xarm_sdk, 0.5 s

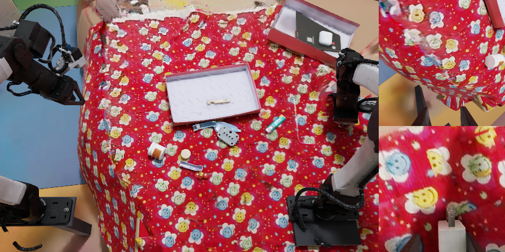R 277 -534 25, -13 -38 -92, -95 32 0, 47. L 266 280 178, 3 -40 -91, -44 -83 35, 34. Camera -152 -13 894, 43 -2 -90, -1 -100 1
right.set_servo_cartesian([277.5, -534.1, 24.5, 179.8, -23.5, -108.4])
right.set_gripper_position(427)
left.set_servo_cartesian([266.0, 280.4, 177.7, 159.2, -11.9, -23.8])
left.set_gripper_position(311)

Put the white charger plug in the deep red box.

right.set_servo_cartesian([276.6, -533.9, 27.4, 179.8, -23.5, -108.4])
right.set_gripper_position(169)
left.set_servo_cartesian([265.8, 280.2, 178.0, 159.2, -11.9, -23.8])
left.set_gripper_position(320)
